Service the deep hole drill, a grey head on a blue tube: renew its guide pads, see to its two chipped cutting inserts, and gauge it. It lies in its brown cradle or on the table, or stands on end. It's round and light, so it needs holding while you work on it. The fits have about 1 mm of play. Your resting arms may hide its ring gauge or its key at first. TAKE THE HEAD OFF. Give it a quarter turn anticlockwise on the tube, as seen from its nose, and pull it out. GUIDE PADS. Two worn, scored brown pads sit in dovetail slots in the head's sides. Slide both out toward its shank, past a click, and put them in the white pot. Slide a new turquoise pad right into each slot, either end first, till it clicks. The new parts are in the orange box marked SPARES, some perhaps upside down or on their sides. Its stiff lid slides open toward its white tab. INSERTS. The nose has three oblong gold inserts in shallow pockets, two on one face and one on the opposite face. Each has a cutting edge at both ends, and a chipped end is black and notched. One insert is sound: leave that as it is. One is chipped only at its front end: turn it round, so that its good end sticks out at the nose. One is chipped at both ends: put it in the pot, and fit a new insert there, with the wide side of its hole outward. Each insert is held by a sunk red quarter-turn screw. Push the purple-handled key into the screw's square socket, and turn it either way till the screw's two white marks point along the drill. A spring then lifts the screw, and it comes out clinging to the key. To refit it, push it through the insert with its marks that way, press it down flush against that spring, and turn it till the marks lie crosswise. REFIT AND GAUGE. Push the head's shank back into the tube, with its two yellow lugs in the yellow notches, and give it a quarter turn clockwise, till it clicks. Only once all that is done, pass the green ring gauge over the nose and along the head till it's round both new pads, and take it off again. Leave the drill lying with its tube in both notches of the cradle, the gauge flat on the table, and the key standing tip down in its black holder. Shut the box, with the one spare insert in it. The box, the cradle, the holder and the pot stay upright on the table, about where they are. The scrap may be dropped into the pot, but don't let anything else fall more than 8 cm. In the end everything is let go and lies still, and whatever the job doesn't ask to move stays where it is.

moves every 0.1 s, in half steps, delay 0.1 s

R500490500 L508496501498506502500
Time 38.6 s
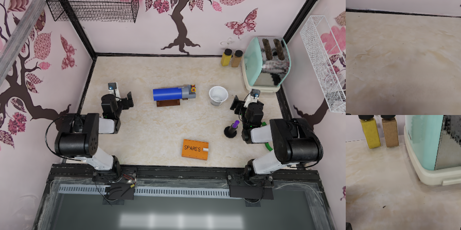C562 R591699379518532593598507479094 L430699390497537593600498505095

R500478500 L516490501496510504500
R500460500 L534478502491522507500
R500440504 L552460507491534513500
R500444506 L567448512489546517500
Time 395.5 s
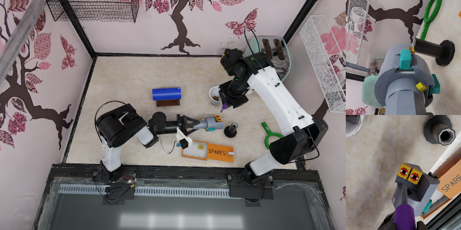C562 R553666349492600503553506415018 L528692340599507511498592461034

R500502496509348493490 L500502500345492482490
R500502496511344493490 L500500500343492482490
R500502498508360495490 L500498500343492482490
R500502498508378495490 L502498500343492482490
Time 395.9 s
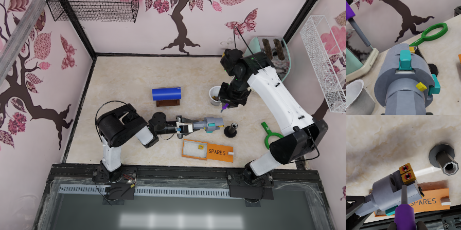C562 R554666348493600503595507471018 L528693340599507512508542409034

R504502500504420496490 L502498498343492482490
R506504502502454498490 L502498498343492482490
R510510507500480500490 L502498500343492482490
R509514509500494500490 L500498500343490482490
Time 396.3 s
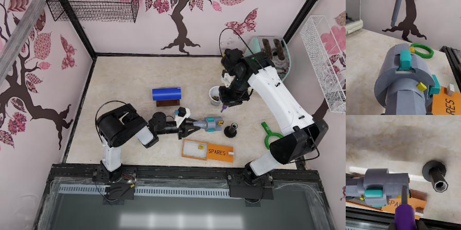C562 R555666349494600503599506510018 L528693341599507513514467407034

R503522508496498500490 L500498500343492482490
R500528506494498500490 L500498500343492482490
R498528504494498500490 L500498500363492483490
R498524504 L502498498379494486490
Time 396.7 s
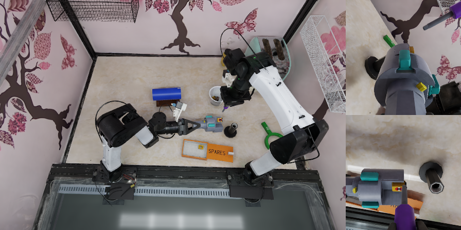C562 R557667349494600502599506511018 L528693341599508513513411456034

R496518502 L504496506421496489490
R496514502498500500490 L503494514454496493490
R496512502 L507494518480498495490
R496512502 L509490521492498495490
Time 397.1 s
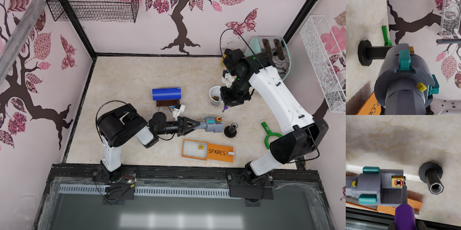C562 R557667350494600502599506512018 L528694341599509512509401496034

R496512500 L510486527
R496512500 L508482527504500494490
R496512500 L509484523506500496490
R498512500 L505488514506500496490
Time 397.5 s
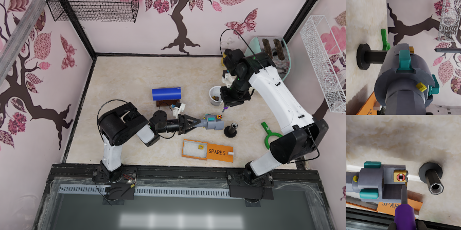C562 R557668350494600502599506512018 L529694344599508514508400500034

R498508500 L506490506506502498490
R498506502 L506490506506502498490
L506490506506502498490
L506488506506502498490
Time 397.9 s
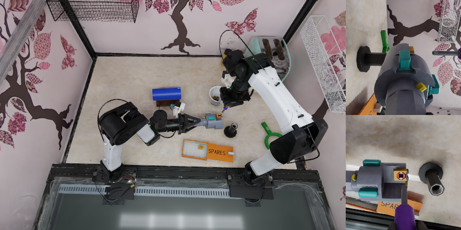C562 R557668350494600502599506512018 L529694345599508514508400500034

L504490504
L502494504
hold
hold
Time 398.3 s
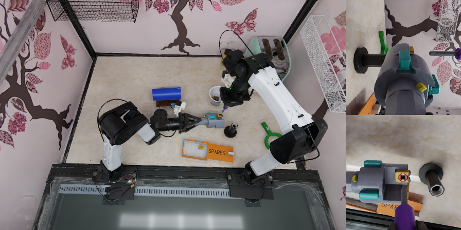C562 R557668350494600502599506512018 L530693345599507513507400498034

hold
hold
hold
hold
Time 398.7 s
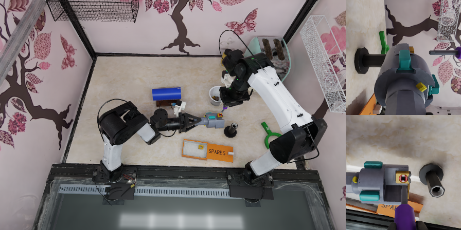C562 R556669350494600502599506511018 L530693345599507513508400497034

hold
R496502498
R490506495
R490512495
R490516495
R494516498502502500490
R496512500
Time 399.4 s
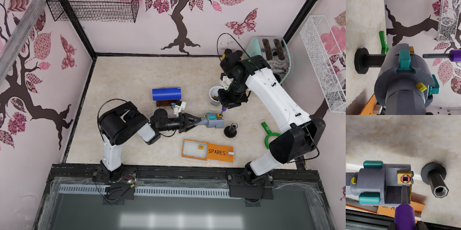C562 R556672349495600500599505511018 L530693345599507513508400497034

R496502502
R496498502
R496498502
R498498498
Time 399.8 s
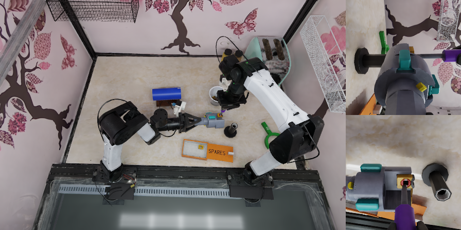C562 R555674349495600500599505510018 L530693345599507513508400497034

R498496498
R502492500506502500490 L500494500
R508490503 L500494500
R508488503 L500492500
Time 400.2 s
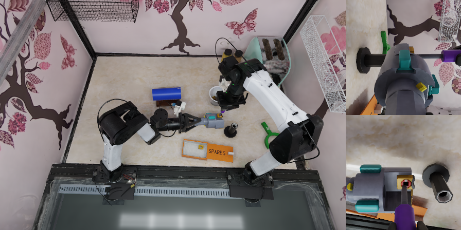C562 R555676350495600500599505509018 L530693345599508513509400498034

R506488500 L500492500
R504488500 L500492500
R504488500 L500492500
R504488500 L500492500
R504488500 L500494500
R504488500 L500494500
R504490500 L500494500
R502494500
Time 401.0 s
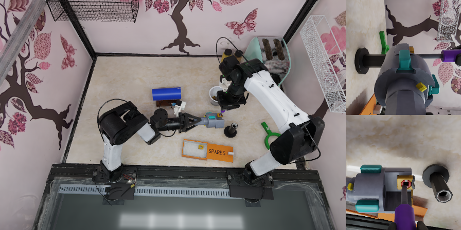C562 R555675349494600501599506509018 L530693345599507513508400497034

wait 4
R502500502
R504498504
R504496504
R504488506502500498490
